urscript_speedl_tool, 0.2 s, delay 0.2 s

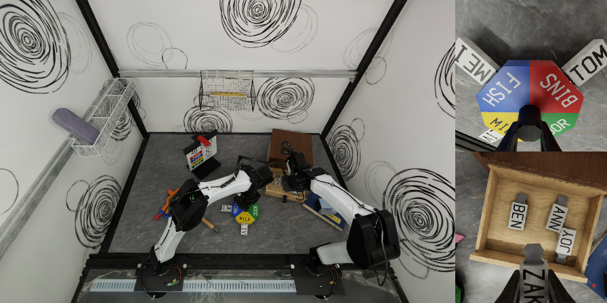R 292 784 448, 2 92 39, 100 -2 -1, 26. L 88 819 364, 0 100 0, 78 0 63, 26. Camera 894, 1 77 64, 100 -1 0

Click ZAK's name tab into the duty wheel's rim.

speedl(in_tool([-0.134, -0.076, -0.009, 0.38, 0.04, -1.10]), a=5) # right
rq_move(202) # right
speedl(in_tool([0.000, 0.000, 0.000, 0.00, 0.00, 0.00]), a=5) # left
rq_move(203) # left
